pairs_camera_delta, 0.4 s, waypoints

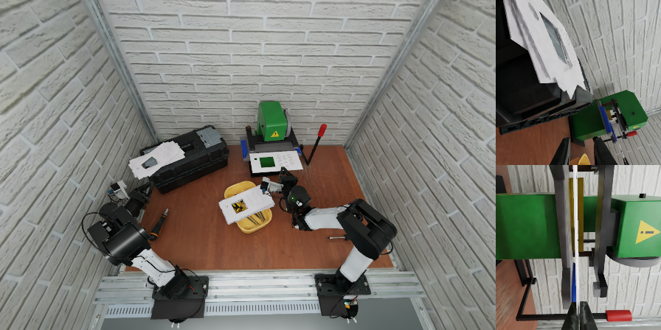R 155 21 879, -12 -79 60, 4 -61 -79, 2. L -407 85 837, 35 -73 59, 37 -47 -80, 21. Camera 900, 3 -62 -79

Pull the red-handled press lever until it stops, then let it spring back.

R: position x=-11 y=-48 z=+52 rotation rx=-1.1 ry=+0.0 rz=-1.5 grip=-2 | L: position x=-4 y=-29 z=+19 rotation rx=-7.2 ry=+15.4 rz=-13.5 grip=-1
